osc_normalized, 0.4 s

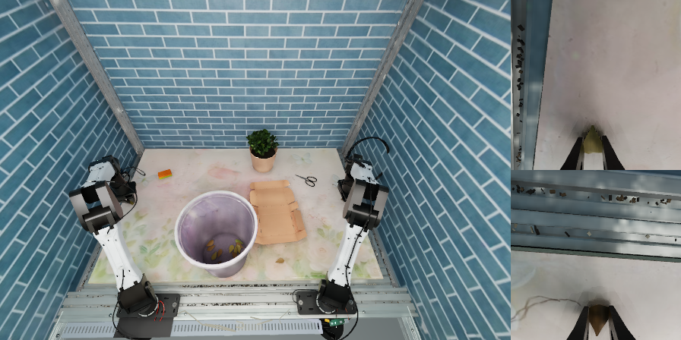R 423 -492 14, 1 -15 -99, -100 -10 0, 17. L 415 508 15, 0 0 -100, 35 -94 0, 16. Camera -125 -45 883, 64 -2 -77, -1 -100 2

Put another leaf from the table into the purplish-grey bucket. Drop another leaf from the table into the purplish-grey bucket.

[-0.004, 0.001, 0.096, -0.003, 0.000, -0.002, 1.00, 0.002, 0.002, 0.092, -0.003, -0.006, 0.008, 1.00]
